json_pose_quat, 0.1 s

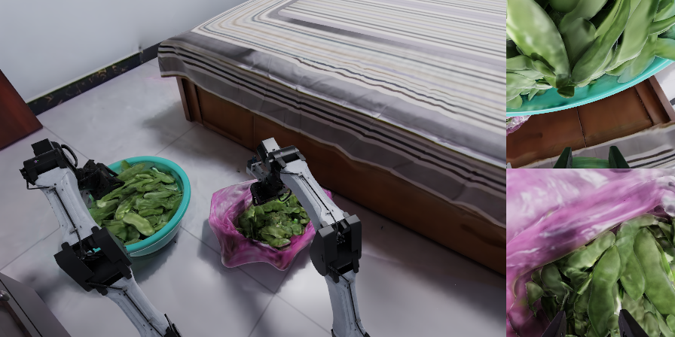R 407 2 174, 9 30 -95, 53 -82 -20, 42. L 407 443 270, 60 -28 -75, 67 69 27, 30. Camera -88 12 890, 67 2 -75, 2 -100 0
{"right": {"position": [0.407, 0.002, 0.174], "rotation": [0.132, -0.950, -0.269, -0.087], "gripper": 0.042}, "left": {"position": [0.407, 0.443, 0.270], "rotation": [0.352, 0.394, 0.849, -0.003], "gripper": 0.030}}

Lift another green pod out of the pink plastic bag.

{"right": {"position": [0.400, -0.009, 0.164], "rotation": [0.143, -0.963, -0.225, -0.038]}, "left": {"position": [0.406, 0.465, 0.250], "rotation": [0.317, 0.349, 0.882, -0.015], "gripper": 0.028}}
